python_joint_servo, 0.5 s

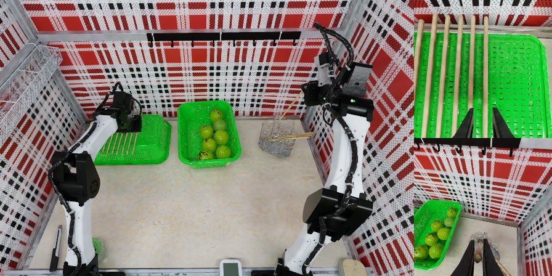R joints -19 103 121 -45 -31 -12, 491 -389 415, 89 23 -40, 23 -97 -5, 8. L joints -7 129 118 -44 -5 -7, 572 251 141, 56 2 -83, 3 -100 -1, 20. Camera -125 -70 903, 64 0 -77, -1 -100 -1
right.servo_j([-0.339, 1.805, 2.109, -0.790, -0.538, -0.215])
right.gripper.move(0.008)
left.servo_j([-0.119, 2.249, 2.054, -0.775, -0.084, -0.118])
left.gripper.move(0.020)

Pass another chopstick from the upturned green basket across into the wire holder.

right.servo_j([-0.327, 1.820, 1.833, -0.541, -0.550, -0.161])
right.gripper.move(0.000)
left.servo_j([-0.123, 2.318, 2.072, -0.727, -0.087, -0.120])
